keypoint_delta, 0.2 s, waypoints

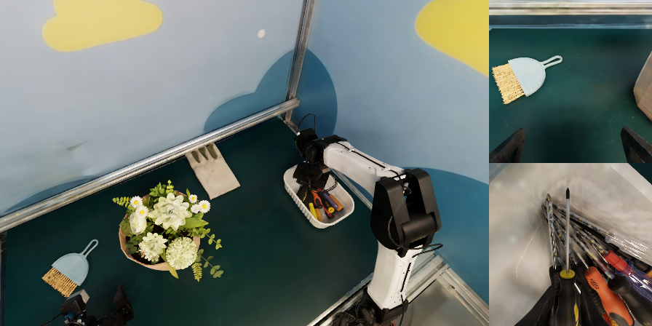R 230 710 407, 8 99 11, 88 -2 -47, 28. L -366 688 51, -40 43 81, 89 -3 45, 92. Camera 762, 1 82 58, 100 -1 0

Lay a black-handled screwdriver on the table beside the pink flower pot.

R502515497500500496492501500 L500500500
